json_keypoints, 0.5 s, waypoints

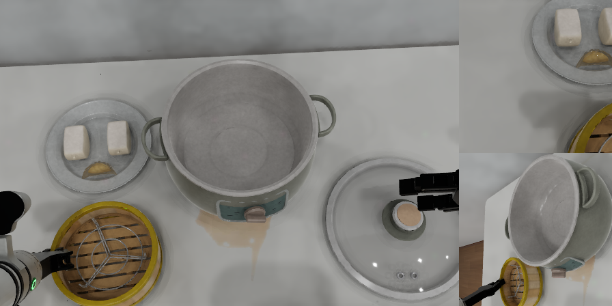R 297 -221 240, 23 78 -59, -7 -59 -81, 62. L 328 279 67, 42 0 -91, -2 -100 -1, 10. Camera 112 37 796, 44 -5 -90, -12 -99 0
{"right": {"points": [269.3, -314.5, 310.4, 299.6, -197.2, 272.8, 294.1, -245.3, 207.1]}, "left": {"points": [277.3, 279.6, 175.5, 327.4, 264.0, 66.5, 328.0, 294.4, 66.7]}}

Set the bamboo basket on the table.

{"right": {"points": [269.2, -314.3, 311.0, 298.9, -196.9, 273.2, 293.9, -245.5, 207.3]}, "left": {"points": [276.5, 278.9, 173.9, 326.0, 256.9, 64.7, 327.1, 299.8, 64.9]}}
